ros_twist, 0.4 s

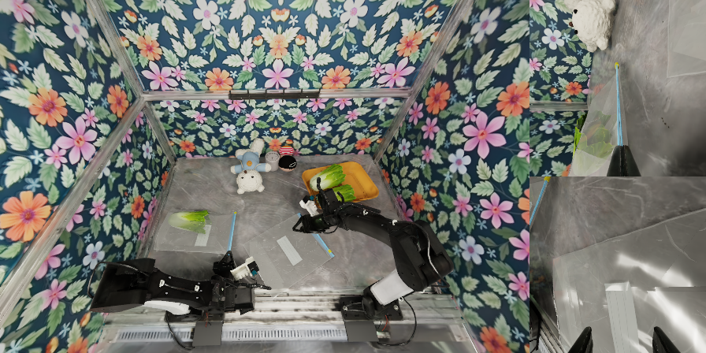R 268 -78 81, 10 66 -74, 25 -74 -63, 43. L 167 197 81, 95 3 -30, -29 -22 -93, 2. Camera -124 52 890, 64 1 -77, 0 -100 -1

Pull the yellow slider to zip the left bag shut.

right_twist: {linear: {x: -0.002, y: -0.001, z: 0.000}, angular: {x: 0.00, y: 0.00, z: 0.00}}
right_gripper: {position: 0.044}
left_twist: {linear: {x: -0.001, y: -0.001, z: 0.000}, angular: {x: 0.00, y: 0.00, z: 0.00}}
left_gripper: {position: 0.000}
